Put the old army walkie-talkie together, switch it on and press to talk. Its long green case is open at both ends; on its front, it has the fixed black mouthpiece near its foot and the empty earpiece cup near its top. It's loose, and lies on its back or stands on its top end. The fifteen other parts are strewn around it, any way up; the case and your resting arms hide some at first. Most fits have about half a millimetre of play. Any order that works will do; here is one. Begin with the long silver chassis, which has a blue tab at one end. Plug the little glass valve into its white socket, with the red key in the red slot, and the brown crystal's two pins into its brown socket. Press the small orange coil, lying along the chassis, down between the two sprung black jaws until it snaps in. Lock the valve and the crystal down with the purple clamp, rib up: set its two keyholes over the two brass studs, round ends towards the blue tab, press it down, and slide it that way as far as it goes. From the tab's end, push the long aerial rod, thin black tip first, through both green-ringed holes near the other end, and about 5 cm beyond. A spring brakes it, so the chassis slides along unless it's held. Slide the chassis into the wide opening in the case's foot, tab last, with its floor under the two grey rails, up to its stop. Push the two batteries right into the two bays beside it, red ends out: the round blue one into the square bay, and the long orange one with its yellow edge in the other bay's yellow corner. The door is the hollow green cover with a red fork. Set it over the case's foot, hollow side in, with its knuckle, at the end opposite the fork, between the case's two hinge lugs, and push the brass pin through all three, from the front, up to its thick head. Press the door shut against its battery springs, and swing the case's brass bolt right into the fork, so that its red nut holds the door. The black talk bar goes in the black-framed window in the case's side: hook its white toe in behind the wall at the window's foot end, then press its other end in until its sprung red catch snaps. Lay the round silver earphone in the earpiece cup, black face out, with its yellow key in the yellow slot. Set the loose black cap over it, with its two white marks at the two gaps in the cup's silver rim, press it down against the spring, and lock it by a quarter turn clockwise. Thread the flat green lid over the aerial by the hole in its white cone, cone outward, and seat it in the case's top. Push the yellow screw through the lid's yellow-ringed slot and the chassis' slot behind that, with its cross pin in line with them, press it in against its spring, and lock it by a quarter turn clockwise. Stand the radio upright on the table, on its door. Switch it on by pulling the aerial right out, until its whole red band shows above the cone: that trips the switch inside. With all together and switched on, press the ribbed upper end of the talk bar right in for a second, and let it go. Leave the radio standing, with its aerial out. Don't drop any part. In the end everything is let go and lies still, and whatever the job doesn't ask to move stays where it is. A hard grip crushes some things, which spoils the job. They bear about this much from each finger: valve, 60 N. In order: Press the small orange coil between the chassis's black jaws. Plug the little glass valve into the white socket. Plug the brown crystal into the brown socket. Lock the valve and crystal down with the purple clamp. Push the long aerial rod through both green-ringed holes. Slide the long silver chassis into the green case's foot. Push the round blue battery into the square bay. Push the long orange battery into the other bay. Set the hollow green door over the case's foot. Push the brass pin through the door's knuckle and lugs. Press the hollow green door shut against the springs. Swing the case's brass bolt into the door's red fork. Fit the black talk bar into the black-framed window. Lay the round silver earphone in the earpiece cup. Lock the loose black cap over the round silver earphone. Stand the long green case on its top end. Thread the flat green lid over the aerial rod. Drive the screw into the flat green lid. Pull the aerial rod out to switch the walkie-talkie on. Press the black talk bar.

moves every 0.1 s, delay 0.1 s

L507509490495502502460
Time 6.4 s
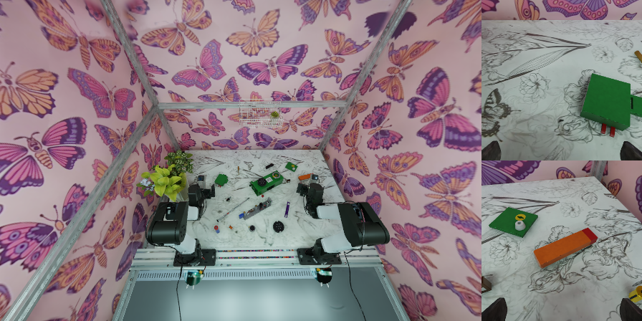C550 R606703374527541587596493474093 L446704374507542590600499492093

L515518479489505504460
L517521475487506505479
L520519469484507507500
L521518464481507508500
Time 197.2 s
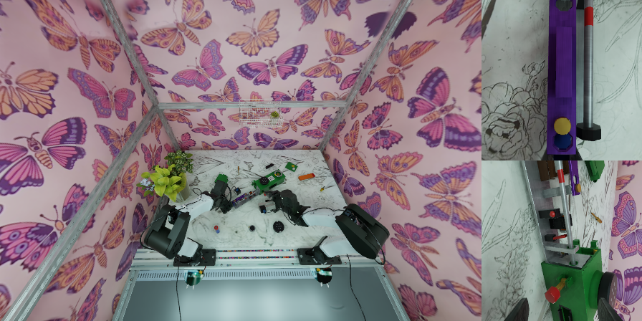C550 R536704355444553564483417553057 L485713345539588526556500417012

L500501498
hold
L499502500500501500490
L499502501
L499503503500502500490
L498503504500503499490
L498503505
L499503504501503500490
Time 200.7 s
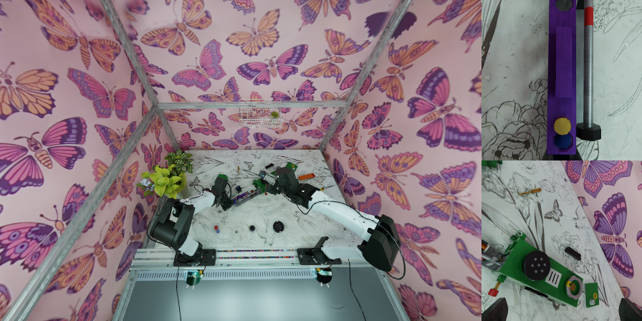C550 R540665367475558578548438562091 L487714349542587525551500414012

R517474506487527507500
R518473506488527507500
R519472505488527507500
R519472504488527507500
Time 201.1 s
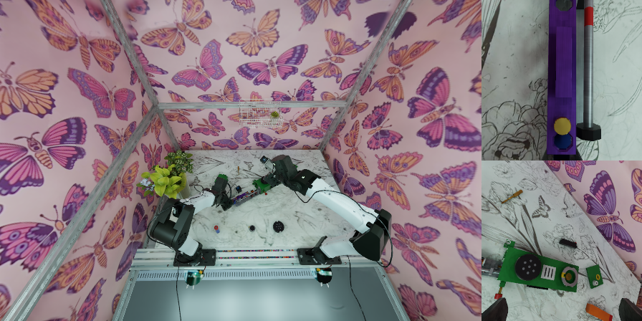C550 R541654371486564576568450554091 L487714349542587525551500414012

R520473504487527507500
R522475504487528507500
R523484503487528506500
R523492501486528506500
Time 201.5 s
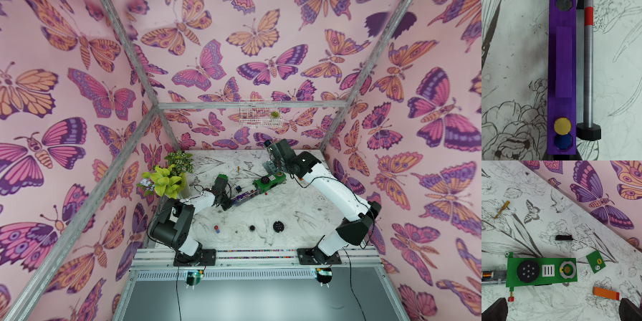C550 R543642376496570572584464540091 L487714349542587525551500414012

R522506500486527505500
R522515501486527505500
R521527501486527505500
R519532503487527507500
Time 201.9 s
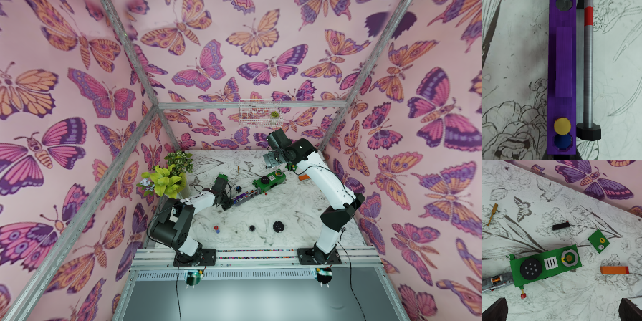C550 R546643378505577564593474524091 L487714349542587525551500414012

R516535504488526508500
R513535505489526509500
R511534506490525510500
R510533507491525510500
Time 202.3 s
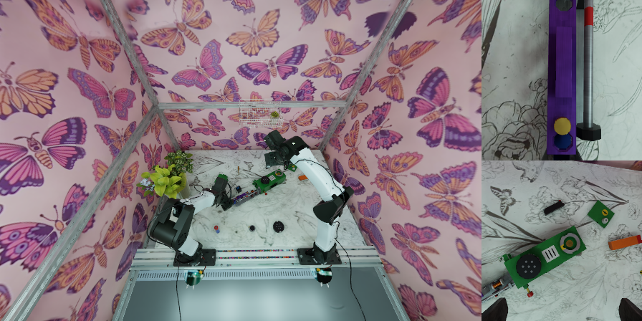C550 R550656380515585550599483499091 L487714349542587525551500414012

R509533507491525510500
R509534507491525510500
R508534507490525510500
R508533507490525510500
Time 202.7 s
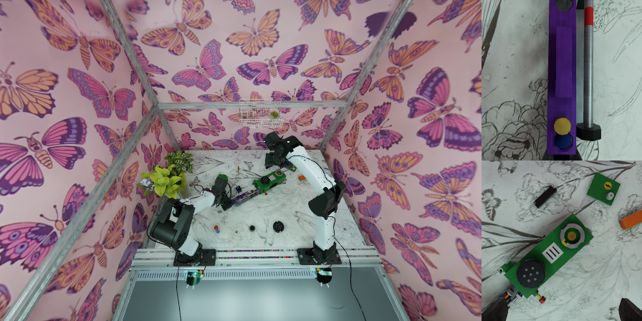C550 R553666383516591538597492476091 L487714349542587525551500414012

R508533507490525510500
R508534506490525509500
R508534505490525509500
R508534505489525509500
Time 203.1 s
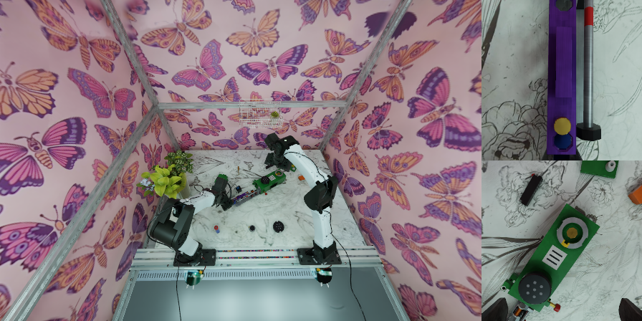C550 R554677386515595526589499454091 L487714349542587525551500414012

R508534505489525509500
R508533505489525510500
R508531504490523509500
R506527504491521508500
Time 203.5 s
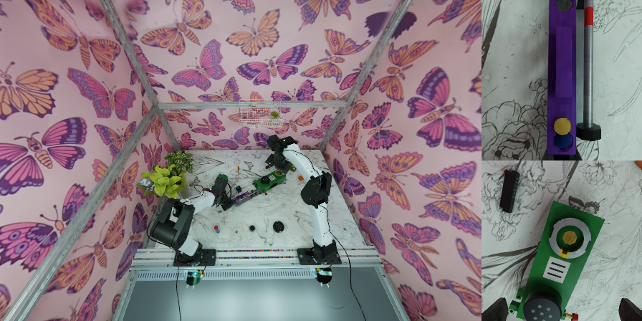C550 R557688389510599514574502433091 L487714349542587525551500414012

R504522504492517507500
R502514502495512504500
R502513500495510503500
R503511500495509502500
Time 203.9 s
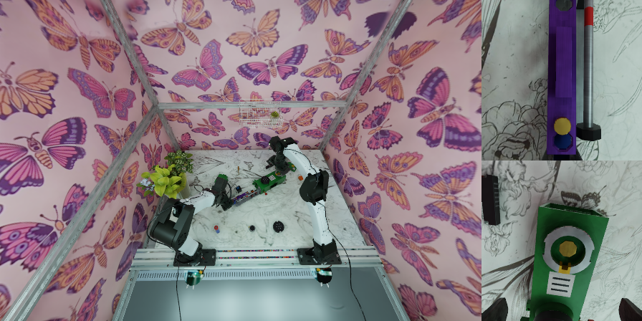C550 R557693390505600508564503423091 L487714349542587525551500414012

R504513500495508502500
R506514500494508502500
R507513499495507501500
R506514499494507501500
